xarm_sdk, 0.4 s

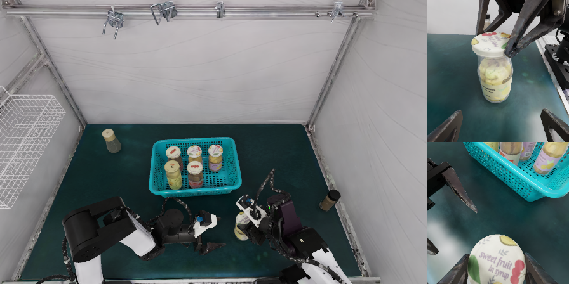R 188 -168 131, 49 52 -69, 75 -67 3, 58. L 170 -83 83, 13 -96 -26, -99 -14 1, 84. Camera -127 -50 895, 65 -2 -76, -1 -100 1
right.set_servo_cartesian([188.1, -168.0, 130.8, 177.5, -46.0, 50.0])
right.set_gripper_position(529)
left.set_servo_cartesian([169.8, -83.1, 82.5, 178.9, -75.1, -80.9])
left.set_gripper_position(769)

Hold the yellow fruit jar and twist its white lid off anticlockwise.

right.set_servo_cartesian([191.3, -161.1, 129.7, 177.5, -49.1, 51.5])
right.set_gripper_position(348)
left.set_servo_cartesian([181.3, -131.8, 64.6, 166.8, -81.0, -70.4])
left.set_gripper_position(761)
